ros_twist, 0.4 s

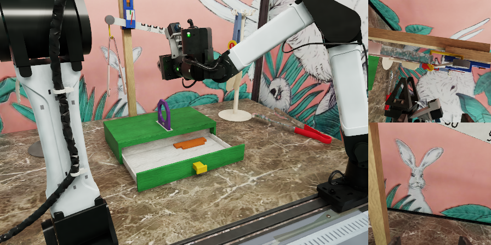R 461 2 261, 99 8 -7, 9 -99 8, 49. L 437 232 361, 58 -80 -19, 19 -9 98, 48. Camera -320 291 410, 84 -37 -38, -40 -91 0

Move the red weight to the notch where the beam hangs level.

right_twist: {linear: {x: 0.005, y: -0.090, z: 0.005}, angular: {x: 0.04, y: -0.01, z: -0.01}}
right_gripper: {position: 0.048}
left_twist: {linear: {x: 0.000, y: 0.000, z: 0.000}, angular: {x: 0.00, y: 0.00, z: 0.00}}
left_gripper: {position: 0.047}
